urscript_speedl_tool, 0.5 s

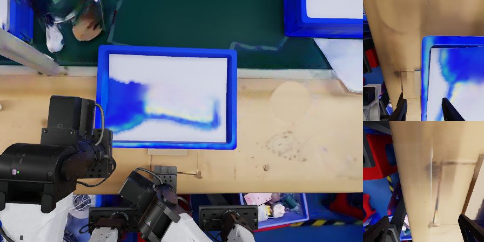R -26 646 -170, 0 100 -4, 3 4 100, 94. L -168 509 -41, 1 100 1, -1 -1 100, 47. Camera 723, 4 100 6, 100 -4 0

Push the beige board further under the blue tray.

speedl(in_tool([0.000, 0.000, 0.000, 0.00, 0.00, 0.00]), a=5) # right
rq_move(0) # right
speedl(in_tool([0.000, 0.002, -0.002, -0.01, 0.00, 0.00]), a=5) # left
rq_move(125) # left
